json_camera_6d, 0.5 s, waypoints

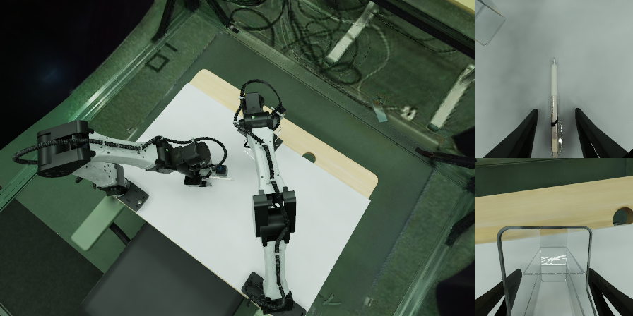R 85 -66 998, 21 8 97, 74 63 -21, 94. L -95 65 1007, 49 32 81, -13 95 -30, 55. Camera 996, 0 -29 -96
{"right": {"position": [0.085, -0.066, 0.998], "rotation": [0.637, -0.768, -0.069, 0.742, 0.635, -0.214], "gripper": 0.094}, "left": {"position": [-0.095, 0.065, 1.007], "rotation": [0.863, -0.038, -0.504, -0.132, 0.946, -0.297], "gripper": 0.055}}

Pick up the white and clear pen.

{"right": {"position": [0.084, -0.067, 0.996], "rotation": [0.636, -0.769, -0.073, 0.742, 0.634, -0.216], "gripper": 0.090}, "left": {"position": [-0.097, 0.065, 1.009], "rotation": [0.870, -0.047, -0.491, -0.120, 0.945, -0.304], "gripper": 0.051}}
